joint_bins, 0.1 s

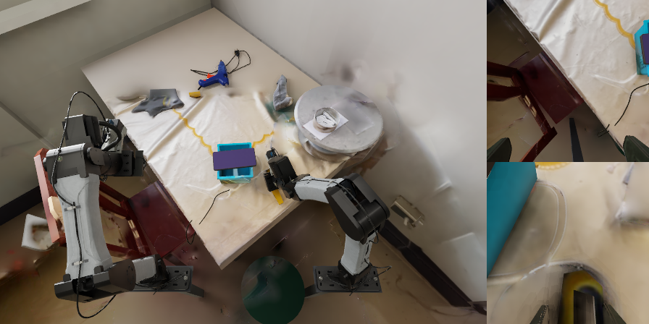R joints 34 109 53 5 8 10, 382 -83 25, 59 23 -77, 36 -93 0, 42. L joints 14 76 99 -85 6 12, 268 357 324, 47 1 -88, 1 -100 0, 92. Camera -100 7 960, 50 2 -86, 0 -100 -3

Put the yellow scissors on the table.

128 129 128 128 127 127 56 128 128 128 128 128 128 255
